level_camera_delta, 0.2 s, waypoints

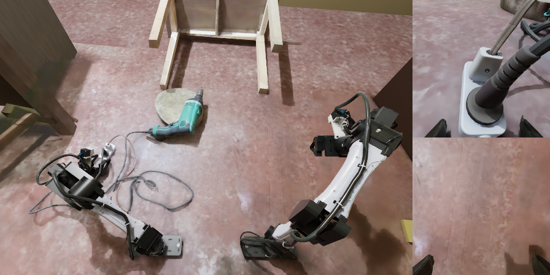R 416 630 373, 0 88 47, 100 -1 1, 92. L -496 921 478, 35 35 87, 93 -5 -35, 68. Camera 943, 0 84 55, 100 -1 0

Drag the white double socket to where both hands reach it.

R500500500 L496497503502501504499
